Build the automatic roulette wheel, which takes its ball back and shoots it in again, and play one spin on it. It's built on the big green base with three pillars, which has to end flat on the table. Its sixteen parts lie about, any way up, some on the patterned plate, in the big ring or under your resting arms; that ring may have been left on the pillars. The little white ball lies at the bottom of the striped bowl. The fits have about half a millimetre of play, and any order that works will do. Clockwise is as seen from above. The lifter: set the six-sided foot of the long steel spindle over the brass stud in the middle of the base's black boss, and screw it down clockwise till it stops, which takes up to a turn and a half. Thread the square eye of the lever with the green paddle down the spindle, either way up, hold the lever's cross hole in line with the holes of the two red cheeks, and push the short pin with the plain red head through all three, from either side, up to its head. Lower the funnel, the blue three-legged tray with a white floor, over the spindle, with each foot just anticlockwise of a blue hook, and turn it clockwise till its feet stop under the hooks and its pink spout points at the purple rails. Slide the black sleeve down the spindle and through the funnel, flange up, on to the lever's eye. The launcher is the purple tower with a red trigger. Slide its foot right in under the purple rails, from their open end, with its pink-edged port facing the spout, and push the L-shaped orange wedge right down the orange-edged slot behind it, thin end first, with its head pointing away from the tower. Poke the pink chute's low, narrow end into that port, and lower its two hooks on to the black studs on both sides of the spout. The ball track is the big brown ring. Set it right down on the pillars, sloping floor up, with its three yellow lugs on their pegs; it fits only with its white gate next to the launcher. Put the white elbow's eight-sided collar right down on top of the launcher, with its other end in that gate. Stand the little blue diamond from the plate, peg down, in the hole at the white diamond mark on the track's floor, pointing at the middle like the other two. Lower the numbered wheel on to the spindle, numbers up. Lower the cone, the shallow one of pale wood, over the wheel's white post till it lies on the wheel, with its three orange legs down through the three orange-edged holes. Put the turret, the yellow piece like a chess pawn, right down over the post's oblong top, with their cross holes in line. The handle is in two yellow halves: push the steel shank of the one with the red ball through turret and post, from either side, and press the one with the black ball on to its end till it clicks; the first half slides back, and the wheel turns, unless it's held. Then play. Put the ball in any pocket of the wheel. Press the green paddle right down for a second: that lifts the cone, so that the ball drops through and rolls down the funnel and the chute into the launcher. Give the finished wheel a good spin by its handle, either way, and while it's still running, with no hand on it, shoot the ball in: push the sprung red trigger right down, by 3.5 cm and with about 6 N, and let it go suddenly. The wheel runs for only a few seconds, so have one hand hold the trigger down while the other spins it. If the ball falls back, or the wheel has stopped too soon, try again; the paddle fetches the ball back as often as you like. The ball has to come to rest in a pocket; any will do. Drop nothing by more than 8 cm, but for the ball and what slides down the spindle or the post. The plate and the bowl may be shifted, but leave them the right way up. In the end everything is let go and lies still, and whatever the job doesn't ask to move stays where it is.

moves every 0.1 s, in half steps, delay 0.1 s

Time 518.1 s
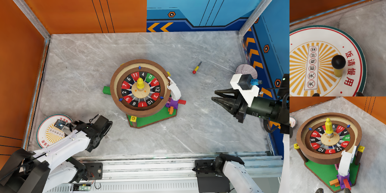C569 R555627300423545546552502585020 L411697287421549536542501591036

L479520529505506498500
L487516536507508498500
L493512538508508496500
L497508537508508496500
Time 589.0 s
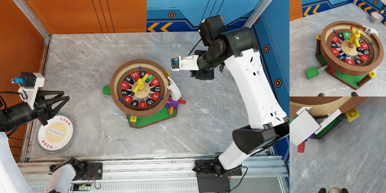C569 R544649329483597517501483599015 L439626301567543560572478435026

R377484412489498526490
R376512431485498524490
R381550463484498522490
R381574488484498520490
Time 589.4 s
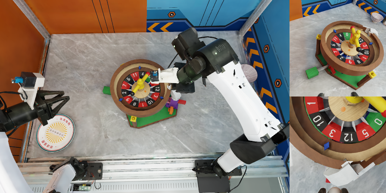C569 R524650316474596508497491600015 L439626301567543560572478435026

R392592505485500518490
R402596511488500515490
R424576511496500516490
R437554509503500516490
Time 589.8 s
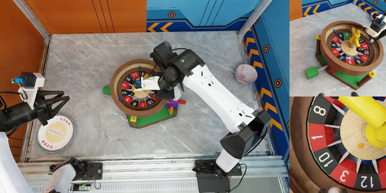C569 R511667315472596497497502600015 L439626301567543560572478435026

R453530506507498515490
R462518505506498513490
R469506504504498512490
R476498502503498510490
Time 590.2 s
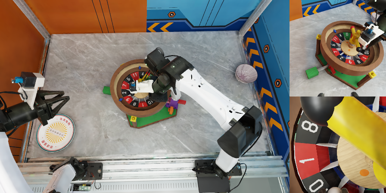C569 R506674315469595498497501600015 L439626301567543560572478435026

R482496498504498508490
R485494495502498507490
R485496495502498507490
R488494493502498507490
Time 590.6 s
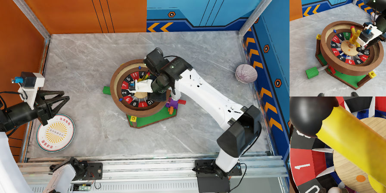C569 R505674316468595499498500600015 L439626301567543560572478435026

R489492494502498505490
R493490495
R496488499
R498488499
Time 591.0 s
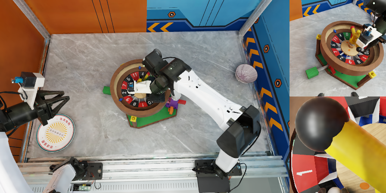C569 R503675315467594499497501600015 L439626301567543560572478435026

R500488500
R503488499
R503490499
R503490499
R502494501
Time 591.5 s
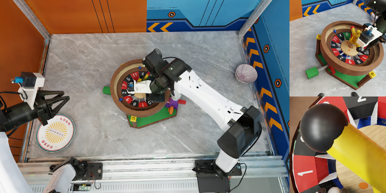C569 R503674315466594499497500600015 L439626301567543560572478435026

hold
hold
R500502500498500499514
R500502500498500499514
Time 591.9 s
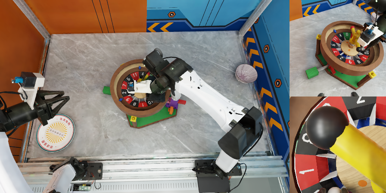C569 R503673315465594500497499600015 L439626301567543560572478435026

R500502500498500499512
hold
hold
hold
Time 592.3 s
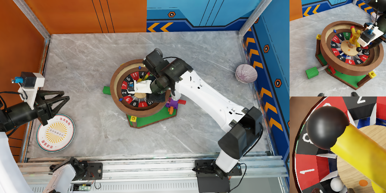C569 R503673315465594499497499600027 L439626301567543560572478435026

hold
hold
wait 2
R503492503 L500512511491500501500
R506482502 L499524519485502501500
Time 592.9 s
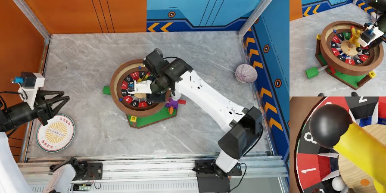C569 R503673315466594499497500600027 L439626301567543560572478435026

R515462501 L499554544467502503474
R522446499 L496578563453500506474
R546432502500504506500 L499600578445496512491
R567426503498510512500 L499610585442492519500
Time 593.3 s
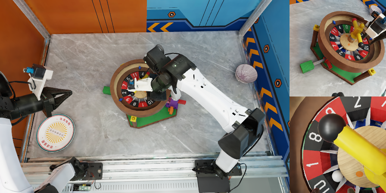C569 R504667316464593500497499600027 L440635307570552549570466437000

R596418499496518522500 L505616585444488524500
R608406495497524533500 L510618584447486530500
R614406480498526540500 L515622580452482533500
R611416470497528544500 L521624578457482537500
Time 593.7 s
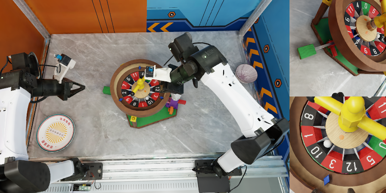C569 R519654319454589505511500599027 L444654320565570530573454450000

R601426458501526545500 L527626572462480541500
R594430453504526548500 L532626569465478543500
R585432442509526550500 L532624563472478543500
R580430438515526552500 L531620556479478541500
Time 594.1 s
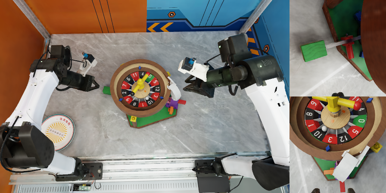C569 R539641314438576518531503595027 L452675329550585513583457464000

R566434430521524552500 L518604543488480534500
R555438431526524550500 L507588532495482526500
R533454440524516541500 L496562522499486519500
R518466456520510533500 L490550511500490513500
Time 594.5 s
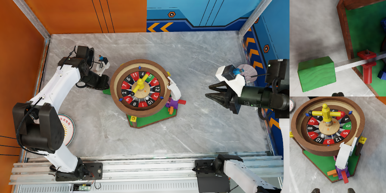C569 R554630304428557540550502587027 L458690335538592509590466472000

R502484477511500523500 L491536501498494510500
R496500492503496516500 L493528495497498508500
R494508500499494508500 L496522494497498508500
R496510501498496506500 L495522492495500507500
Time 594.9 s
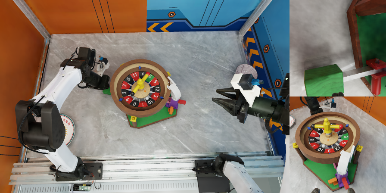C569 R555626300425546547553500585027 L457692337536593512591468474000

R497512501496498505500 L495522490495500507500
R497512501 L496522488493500508500
R499510502 L495518490494500506500
R499506502 L496512492496500505500
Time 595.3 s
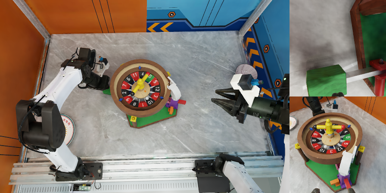C569 R555627300423545545552502586027 L456694337534593511592470475000

L498506493
L499502496
hold
hold
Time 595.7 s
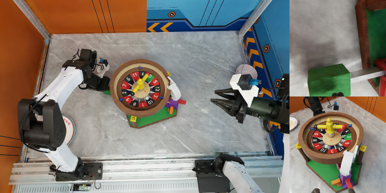C569 R555627300423545545551503586027 L456696336532594510592471475000

hold
hold
hold
hold
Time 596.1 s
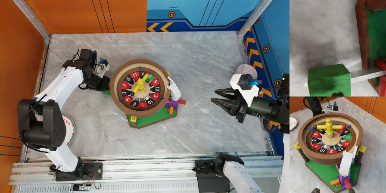C569 R555627300423545545551502586027 L456696336532594509592471475000

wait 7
L502496501
hold
L501506503
L501514503
L501518503
L501522503
L502528501
L503532499
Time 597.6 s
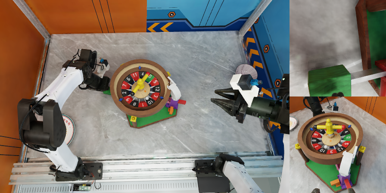C569 R555627300423545545551502586027 L456696336532594510592471475000

L501532498
L501530498
L503524499
L501522498
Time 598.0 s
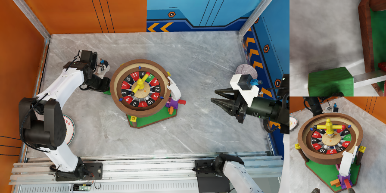C569 R555627300423545545551502586027 L456698336532594510592471475000

L501522498
L501522498
L501522498
L501520498
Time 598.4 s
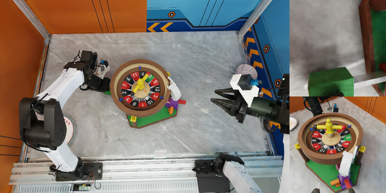C569 R555627300423545545551502586027 L456699336532594511592471475000

L501512498
L501506498
L501506498
L501506498
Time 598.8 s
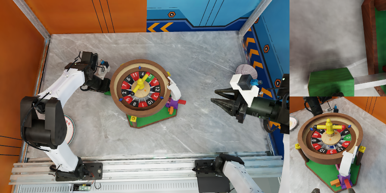C569 R555627300423545545551502586027 L456700336532594510592471475000

L501506498
L501504498
L501504498
L501504498
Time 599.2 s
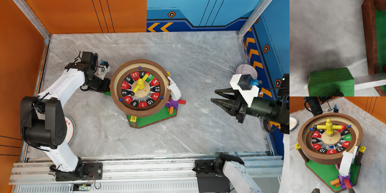C569 R555627300423545545551502586027 L456700336532594510592471475000

L501504498
L501504498
L501504498
L501504498
